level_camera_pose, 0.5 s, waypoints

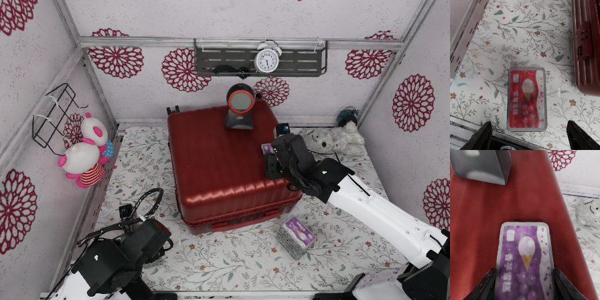R 162 611 470, -13 63 77, 99 -1 17, 60. L -221 705 250, -18 81 56, 95 -1 32, 79. Camera 879, 1 77 64, 100 -1 0
R540653368487563577599499517060 L445676313482581556595499532079

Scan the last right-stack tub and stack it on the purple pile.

R531630372474538589587469539048 L445676313482581556595499532080
